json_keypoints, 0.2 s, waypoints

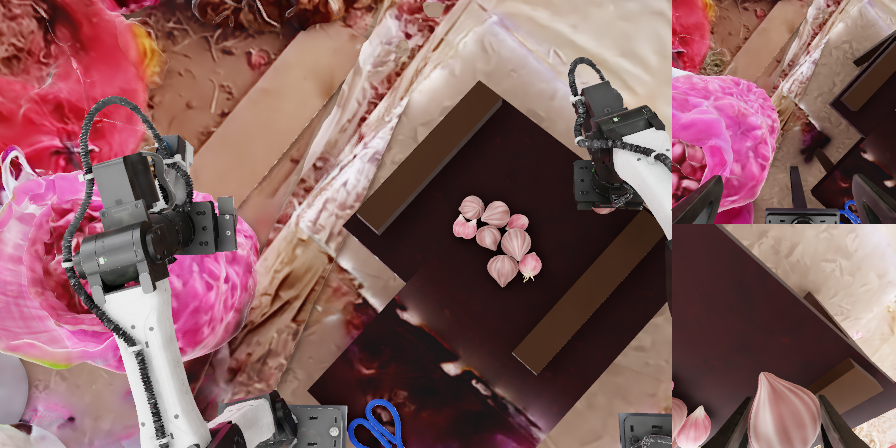R 358 -198 57, -8 -2 -100, -2 -100 2, 44. L 272 360 323, 42 0 -91, 1 -100 0, 94. Camera 5 -15 1280, 25 19 -95, 3 -98 -19
{"right": {"points": [366.9, -195.9, 176.7, 358.4, -166.1, 56.4, 357.0, -230.1, 57.7]}, "left": {"points": [222.2, 359.9, 432.5, 272.9, 303.4, 323.5, 271.6, 417.4, 323.5]}}

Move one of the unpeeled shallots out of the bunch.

{"right": {"points": [367.1, -199.6, 168.1, 362.7, -170.2, 48.0, 367.6, -230.1, 48.2]}, "left": {"points": [222.1, 359.9, 432.6, 272.8, 303.4, 323.5, 271.6, 417.4, 323.5]}}
